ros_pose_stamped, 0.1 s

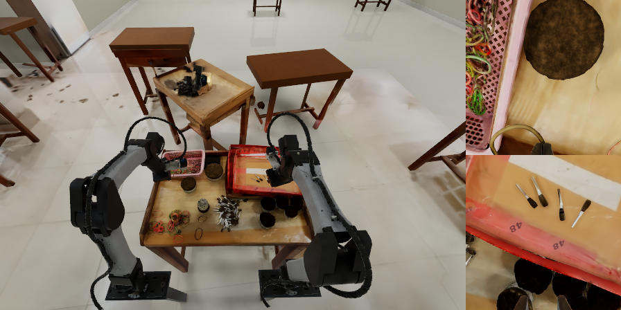R 321 -237 186, 34 12 -93, 31 -95 -1, 22. L 390 217 105, 12 -14 -98, -95 -29 -8, 3. Camera -81 -69 816, 65 -1 -76, -1 -100 0
right_pose: {position: {x: 0.3205, y: -0.2370, z: 0.1856}, orientation: {x: -0.972, y: -0.153, z: -0.178, w: 0.032}}
right_gripper: {position: 0.0219}
left_pose: {position: {x: 0.3901, y: 0.2168, z: 0.1051}, orientation: {x: 0.797, y: -0.596, z: 0.092, w: 0.021}}
left_gripper: {position: 0.0031}

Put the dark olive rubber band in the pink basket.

right_pose: {position: {x: 0.3203, y: -0.2370, z: 0.1855}, orientation: {x: -0.972, y: -0.152, z: -0.178, w: 0.032}}
right_gripper: {position: 0.0221}
left_pose: {position: {x: 0.4168, y: 0.2074, z: 0.1161}, orientation: {x: 0.845, y: -0.527, z: 0.086, w: 0.025}}
left_gripper: {position: 0.0000}
